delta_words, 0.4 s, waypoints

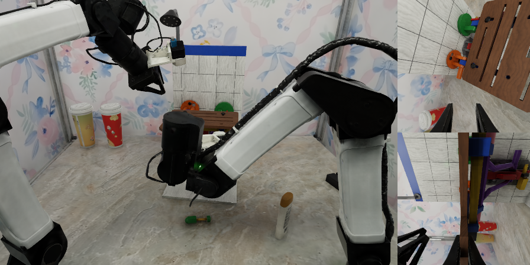R -36 243 576, 5 -1 100, 2 100 1, 8. L -101 147 645, 44 68 59, 19 57 -80, 27. Camera 484, 0 40 92, 100 -1 0

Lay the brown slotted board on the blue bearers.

R away 11 tipaway 0 close 2 L right 0 tipaway 0 close 1
